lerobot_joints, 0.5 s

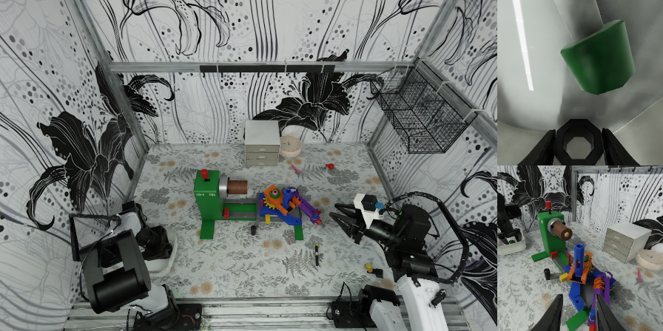R joints -12 35 30 -17 -63 -20, 221 -204 257, 61 78 -16, 79 -62 1, 34. L joints 25 85 43 -52 17 -76, 202 354 28, 6 -25 -97, 98 20 0, 44. Camera -125 60 884, 64 -1 -77, -1 -100 0
{"right_j1.pos": -12.5, "right_j2.pos": 35.2, "right_j3.pos": 29.8, "right_j4.pos": -16.8, "right_j5.pos": -63.4, "right_j6.pos": -20.3, "right_grip.pos": 36, "left_j1.pos": 24.8, "left_j2.pos": 85.2, "left_j3.pos": 42.9, "left_j4.pos": -51.6, "left_j5.pos": 16.7, "left_j6.pos": -75.9, "left_grip.pos": 46}

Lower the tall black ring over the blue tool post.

{"right_j1.pos": -12.5, "right_j2.pos": 35.2, "right_j3.pos": 29.8, "right_j4.pos": -16.8, "right_j5.pos": -63.3, "right_j6.pos": -20.3, "right_grip.pos": 35, "left_j1.pos": 24.9, "left_j2.pos": 82.7, "left_j3.pos": 46.5, "left_j4.pos": -58.0, "left_j5.pos": 16.6, "left_j6.pos": -75.7, "left_grip.pos": 26}
